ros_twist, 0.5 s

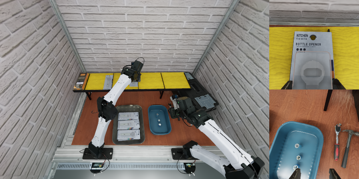R 248 -208 197, 61 16 -78, 27 -96 1, 42. L 506 65 249, 65 0 -76, 1 -100 1, 50. Camera -124 61 886, 63 -1 -78, 0 -100 1

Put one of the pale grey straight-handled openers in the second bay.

right_twist: {linear: {x: 0.000, y: 0.000, z: 0.000}, angular: {x: 0.00, y: 0.00, z: 0.00}}
right_gripper: {position: 0.042}
left_twist: {linear: {x: -0.001, y: 0.003, z: -0.001}, angular: {x: 0.00, y: -0.01, z: 0.01}}
left_gripper: {position: 0.048}
